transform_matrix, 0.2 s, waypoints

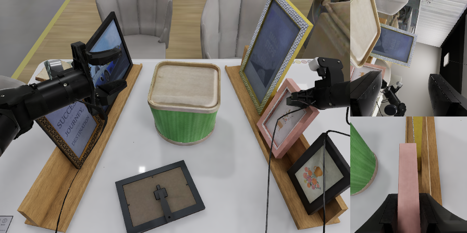R 512 -325 193, 60 31 -74, 17 -95 -26, 19. L 450 132 356, 70 -70 -14, 20 1 98, 54. Camera 3 6 706, 67 1 -75, 0 -100 -1
right matrix: 0.779 0.175 0.602 0.512 -0.026 -0.950 0.310 -0.325 0.626 -0.257 -0.736 0.193; gripper: 0.019
left matrix: 0.689 0.203 0.696 0.450 0.710 0.006 -0.704 0.132 -0.147 0.979 -0.139 0.356; gripper: 0.054

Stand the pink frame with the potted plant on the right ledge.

right matrix: 0.753 0.149 0.641 0.519 -0.034 -0.964 0.264 -0.336 0.657 -0.220 -0.721 0.188; gripper: 0.000
left matrix: 0.688 0.204 0.696 0.450 0.710 0.006 -0.704 0.132 -0.148 0.979 -0.141 0.356; gripper: 0.055
